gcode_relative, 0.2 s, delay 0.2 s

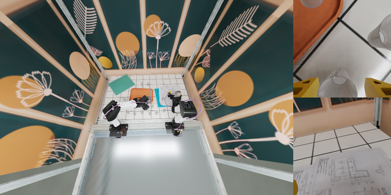R 355 -344 115, 98 -18 -13, -19 -97 -12, 93. L 229 -1 48, 27 -34 -90, -78 -63 0, 46. Camera -167 -11 946, 49 0 -87, -3 -100 -2

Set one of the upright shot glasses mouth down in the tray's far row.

T1 G91 G1 X0.0 Y0.0 Z0.0 A0.0 B0.0 C0.0 S70.0
T2 G91 G1 X0.0 Y0.0 Z0.0 A0.0 B0.0 C0.0 S18.4
